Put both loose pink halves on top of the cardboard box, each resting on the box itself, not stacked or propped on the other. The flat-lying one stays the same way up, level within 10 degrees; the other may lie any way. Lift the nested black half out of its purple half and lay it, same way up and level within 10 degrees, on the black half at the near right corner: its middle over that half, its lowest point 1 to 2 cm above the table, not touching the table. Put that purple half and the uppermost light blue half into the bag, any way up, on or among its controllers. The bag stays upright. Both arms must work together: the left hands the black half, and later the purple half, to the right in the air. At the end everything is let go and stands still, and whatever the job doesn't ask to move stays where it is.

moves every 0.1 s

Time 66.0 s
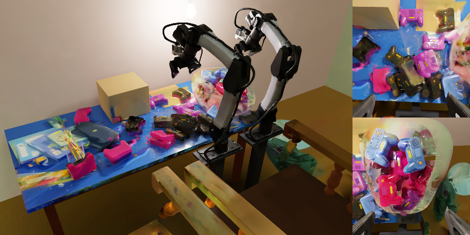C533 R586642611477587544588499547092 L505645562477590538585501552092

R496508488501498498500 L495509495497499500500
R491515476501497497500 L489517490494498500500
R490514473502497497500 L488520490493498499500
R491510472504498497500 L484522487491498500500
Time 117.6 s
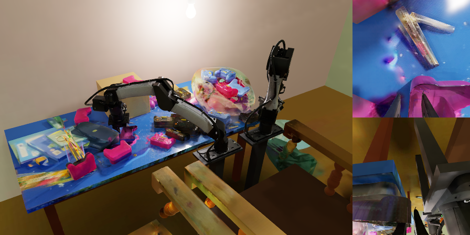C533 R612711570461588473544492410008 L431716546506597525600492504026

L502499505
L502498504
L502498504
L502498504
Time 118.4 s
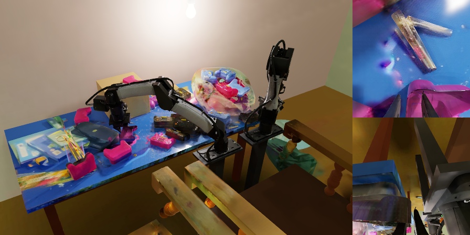C533 R612711570461588473544492410008 L431716548507597525600492504026

L499497500
L499498499
hold
hold
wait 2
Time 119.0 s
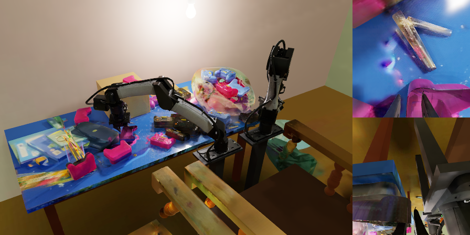C533 R612711570461588473544492410008 L431715548506597525600493504026

R501500501500500500524 L500499500500500500474
R501500501500500500524 L500499500500500500474
R501500501500500500516 L499499500500500500493
L499499500500500500494
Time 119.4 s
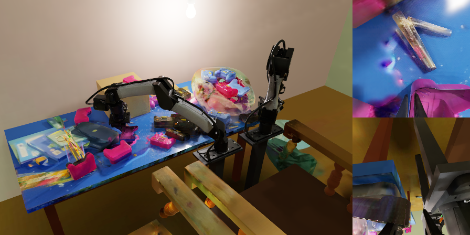C533 R612711570461588473544492410030 L431715548506597525600493504007

R501499501 L498497500501500500494
L499497500500500500494
R503495504 L502491500
R505492506 L504486500
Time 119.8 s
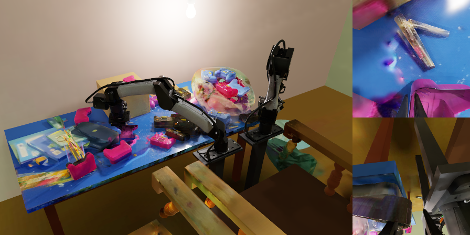C533 R613710572462589474544492410030 L431713547506597525600493504007

R506488508 L507473499
R506486506 L509463499
R505488505 L509461499
R507476505 L512455500502493502494
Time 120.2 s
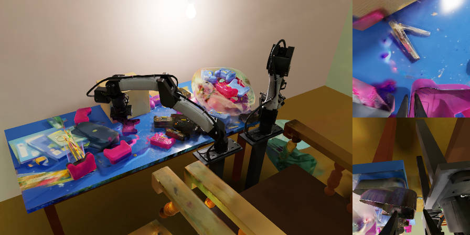C533 R614706574462589473544492411030 L435703547506597525600493504007

R509463505 L517452501502487501494
R509454504503500499500 L523458503502480498494
R506453500505500498500 L524466505503476497494
R503462497511500494500 L524477507503474495494
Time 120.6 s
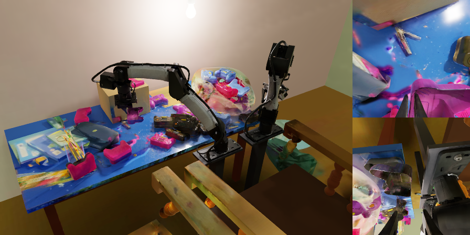C533 R616692575462589474545493411030 L441686547498596526598496522007

R503472499517501491500 L523483508504473493494
R502478498519501490500 L525486509504472493494
R500478496518501491500 L526487510504471494494
R499478496518501491500 L529488510504471494494
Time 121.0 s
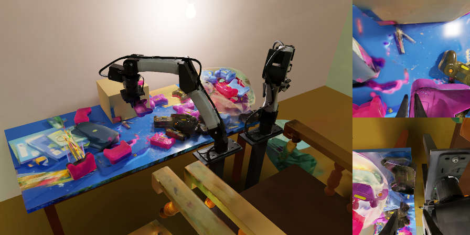C533 R616684575472596493545506411030 L448679549492596528588493546007

R498478497518501492500 L531490510504471494494
R495477497519500492500 L532495509504471494494
R492476497519500493500 L533499509503471493494
R485474497519500496500 L535502508502470493494
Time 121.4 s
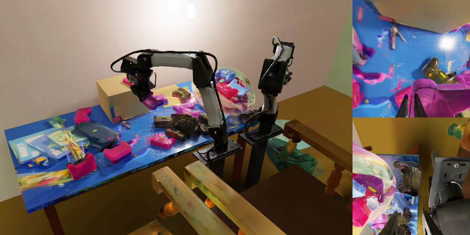C533 R616677574483598514547520414030 L459674553486594530573490567007

R479473498520499499500 L535504509502470493494
R469474500517498506500 L534506508501470493494
R462474500514498512500 L533506507501470494494
R467481500508499512500 L523508503500476494494
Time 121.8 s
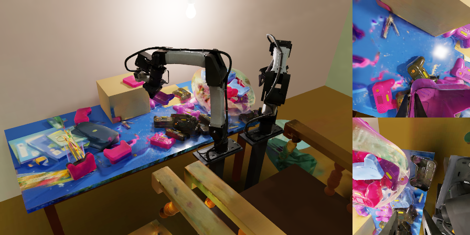C533 R608669574481593531552536423030 L470672557480594530554485583007

R464483499501500516500 L524508502500476495494
R460484499496500519500 L526509503500474495494
R456483499491501521500 L533509506500472495494
R456484499486502521500 L532506506501470495494
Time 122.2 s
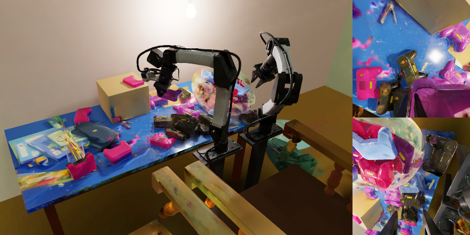C533 R596664575466590527552542425030 L481671560477593527535482592007

R457484499482503518500 L531506505501469495494
R458484499480504516500 L530508504500468495494
R457485499478505512500 L531508504499467496494
R456485499477505509500 L531509503499466496494
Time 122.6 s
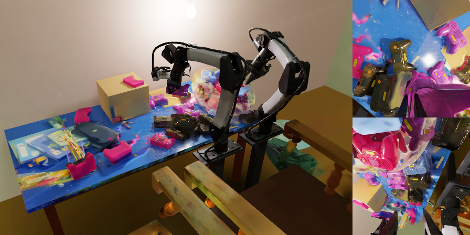C533 R583660575454588508550533420030 L493669564473593524510478597007

R455486500478506506500 L529509502499467496494
R455487501478506503500 L526508501499468497494
R465489500483507502500 L517509499498473497494
R465491502489506503500 L515509499498475498494
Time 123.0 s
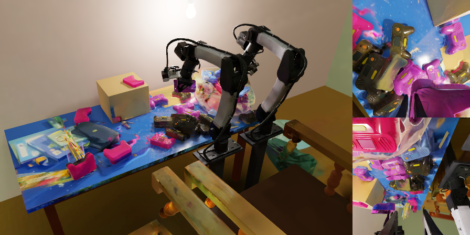C533 R569658577453588490549517415030 L503669567471594519485476596007

R462490502494505505500 L516508500498475499494
R462491502496503505500 L517506501498477499494
R461493502496503506500 L517504502499476500494
R462494503498503507500 L515502504499477501494
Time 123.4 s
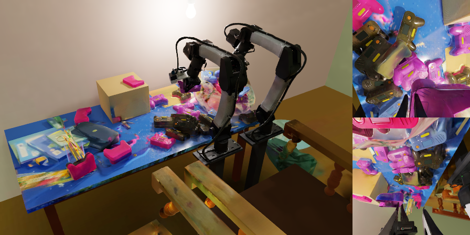C533 R556656580449585491549520415030 L512669567470595513467477592007

R464495503498502507500 L513501506500478501494
R476496500497502505500 L505503505499482501494
R481500498497502503500 L503505505498484501494
R483502497498502503500 L504506505497487501494
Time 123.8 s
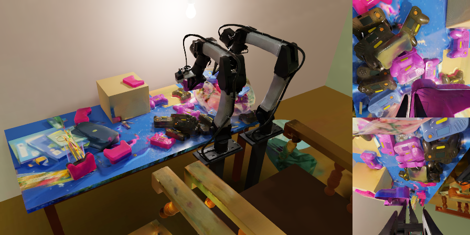C533 R547656581444583492548524416030 L516667569469594512453474584007

R484505497497502502500 L505506505497488501494
R488509497496502501500 L503506505496490501494
R491512497496502499500 L501507504496491501494
R493513496496501499500 L500507504496492501494
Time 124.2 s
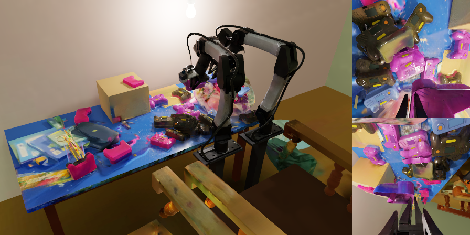C533 R543656582441581493547527416030 L519667570468594510446474580007

R494513496496501498500 L500507503496493501494
R495513496496501498500 L500506504496494502494
R494513496497501498500 L500506504496494502494
R497512497497502498500 L499507503495495502494
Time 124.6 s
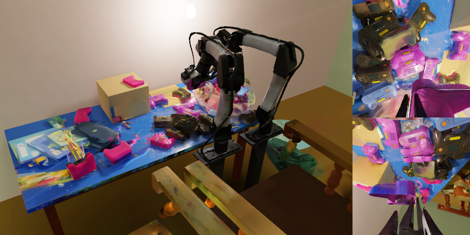C533 R540657582440580493547527416030 L521667570468594509442473577007

R500511497497502498500 L497507502495496501494
R502510497496502498500 L496508502495498501494
R502509497497501498500 L495507502495499502494
R502508497497501498500 L495508502495499502494
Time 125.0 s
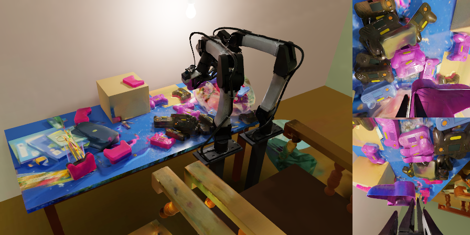C533 R540658582441580493547527416030 L521667570468594508441473576007

R502508497497501498500 L495507502495499502494
R501506498498501498500 L497506502496499501494
R501504498 L498503501
R500502499
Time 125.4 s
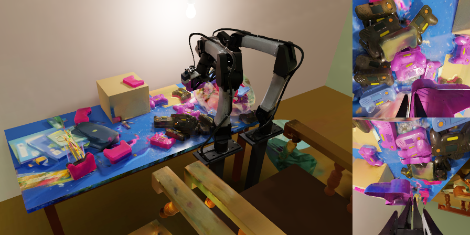C533 R540660581442581491546524415030 L520669571467594504440475576007

hold
hold
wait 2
R496504499499500505500
R491508498498500509500
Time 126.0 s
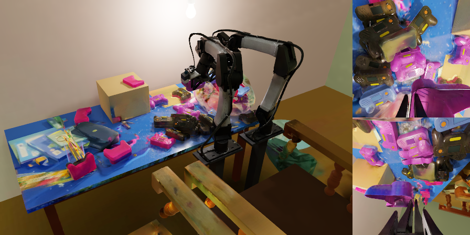C533 R538662582440580492546526415030 L520668571467594504440475576007

R491510494497499510500
R492504491496499510500
R496497491497499508500
R496497492497499505500
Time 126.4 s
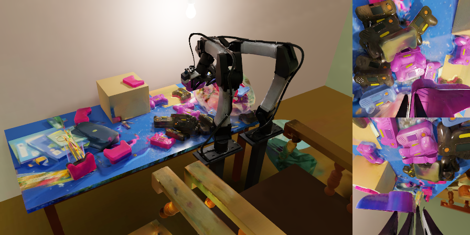C533 R536666581435575491544527414030 L520669571467594504440476576007

R495499493498499504500
R494500494499499504500
R497499494499499503500
R498499495
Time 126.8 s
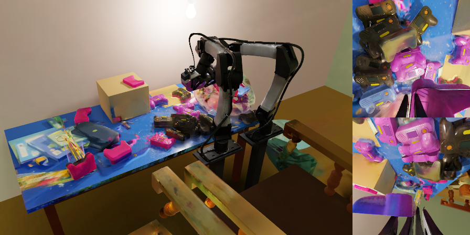C533 R534667581434574490544527414030 L520669571467594504440476576007

R497501496
R496502496
R496503496
R498502497
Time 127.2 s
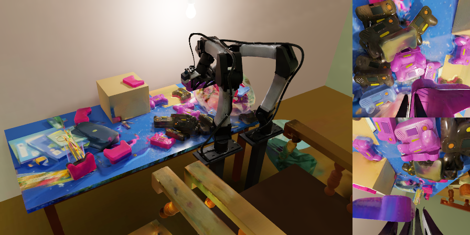C533 R532668580433573489544528414030 L520669571467594504440476576007

hold
hold
hold
R501499500500501500470
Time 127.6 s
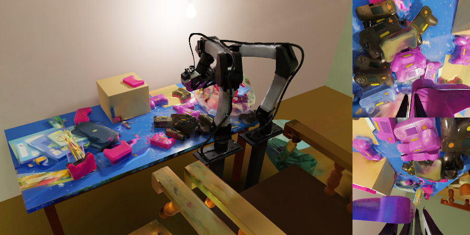C533 R532668579433573489544528414020 L520669571467594504440476576007

R501499500500500500470
R501499500500500500490
R502498501500501500492
R502498501500501500492
R501498501500501500492
R501498500
R501498500
R501498500
R501498500
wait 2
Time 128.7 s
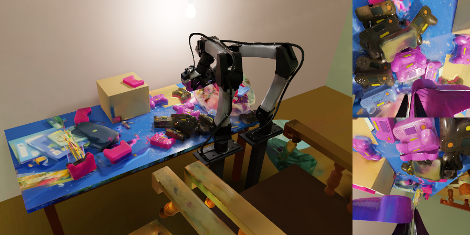C533 R532668579433573489544527414008 L520669571467594504441476577007

hold
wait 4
L500500500500499500540
L500500500500500500540
R498498501501500501494 L499501498498502501540
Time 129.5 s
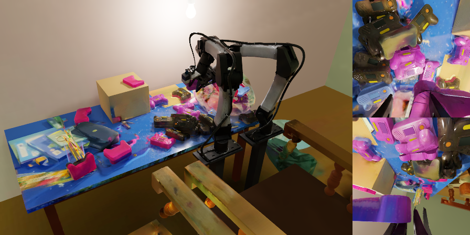C533 R533668579433573489543526413007 L521668571467594505437475574049

R498500501501499501494 L499501498497504501523
R498501501501498500494 L498498498497504501514
R499501501 L498496498497504501500
R499501501 L496487499498504502500
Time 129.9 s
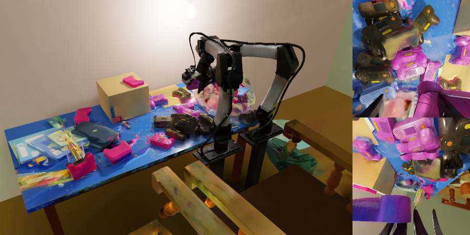C533 R532668579433573490542527414007 L521668570468595504438476574067

R499501501 L494479500499504502500
R499501501 L482478495499504502500
L470483488498504502500
L468489484497504501500
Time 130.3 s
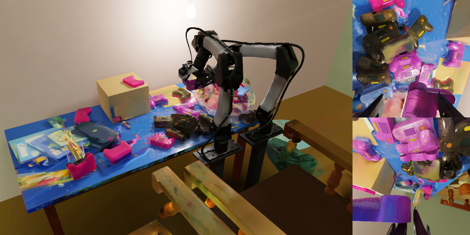C533 R532668579433574489544527414007 L515661568467594504437474573067

R509497505501500500494 L471497479495511502500
R518496510501501499494 L473503475495517502500
R522495511 L476507472494519503500
R526491513503499500494 L482511472492523503500
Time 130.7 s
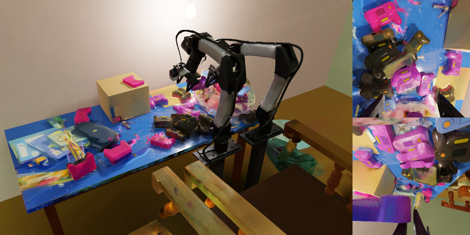C533 R539670582437577489542523412007 L506661560465593505444474579067

R531488514504499499494 L486515474491525503500
R528487513505498500494 L490515477491524503500
R528487514506497501494 L491515477491524503500
R531488514505497501494 L490516477491525503500
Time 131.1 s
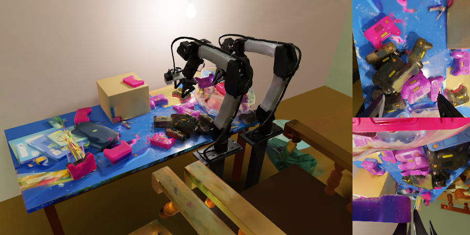C533 R550668587440580491542521412007 L502665552462592507460477589067

R528489513505497501494 L491515479491523503500
R528491514506497500494 L492516479491524503500
R530493516505497498494 L491517478491525503500
R527495515504497497494 L493515479491523503500
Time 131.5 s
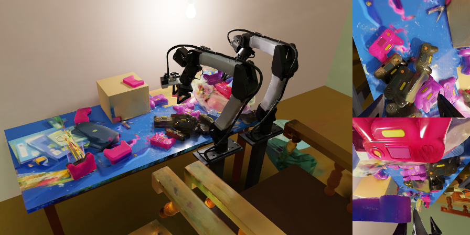C533 R561665592442581493541522412007 L498669545460591509477481595067

R528498517505497496494 L493515480491525503500
R532499518505497493494 L491517479491526503500
R531500517505498493494 L493516481492524503500
R532501519505498491494 L494517481491525503500
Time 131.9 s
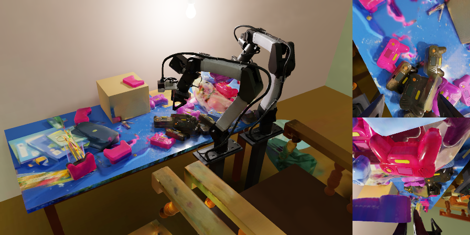C533 R571664597447585494542521412007 L495672538458590511495486599067

R536502519505499488494 L492517481492526503500
R533503518505499488494 L493516482492524502500
R535504519504499486494 L493516483492526502500
R538505519503499485494 L492517482492527504500
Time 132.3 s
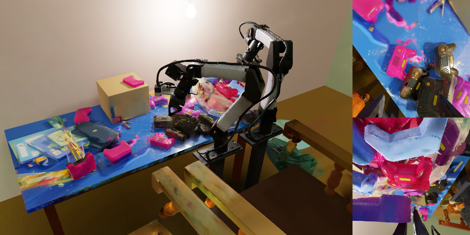C533 R582664603456590498544519412007 L491676531458590513512492599067

R535506517503500486494 L494515484493525504500
R532512515503500486494 L494520483492528503500
R530517513503500487494 L490524480492530504500
R523519509501500490494 L491535484493528504500
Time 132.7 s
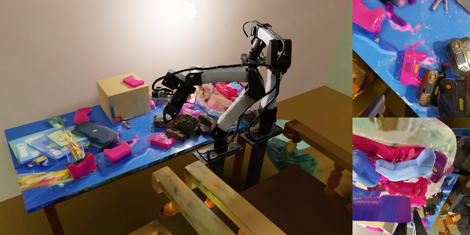C533 R591666609467594501545517412007 L487682522455588515530499595067

R516521506500500492494 L494544492494525502500
R510522500498499495494 L498547498495522500500
R507519498497500496494 L500535499497516499500
R505517497497500497494 L502530501498511499500
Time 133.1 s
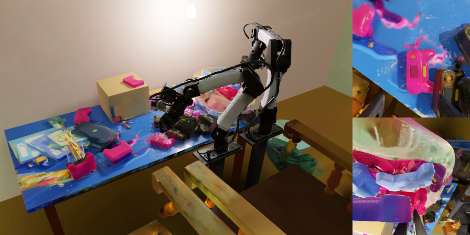C533 R593670610470595502547517413007 L485693520456588518545504589067

R504515497498500498494 L500527504499508500500
R504515496498501498494 L502529504500506498500
R504513496498501498494 L504527504500505497500
R503511496 L504522504500504498500
